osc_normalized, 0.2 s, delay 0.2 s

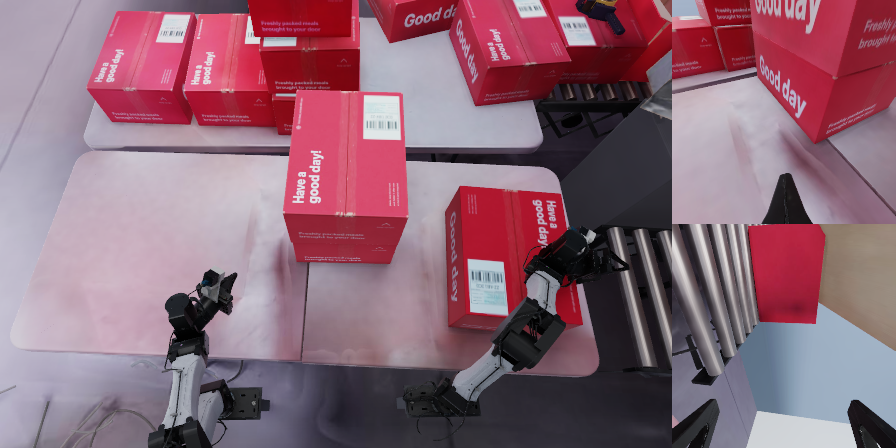R 311 -754 222, -16 -97 -15, -5 -15 99, 94. L 317 272 190, 83 -48 -28, -50 -87 1, 0. Camera -17 0 1248, 42 -1 -91, -1 -100 1

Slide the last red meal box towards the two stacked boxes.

[-0.011, 0.029, 0.000, -0.001, 0.002, -0.007, -1.00, 0.000, 0.000, 0.000, 0.000, 0.000, 0.000, 1.00]
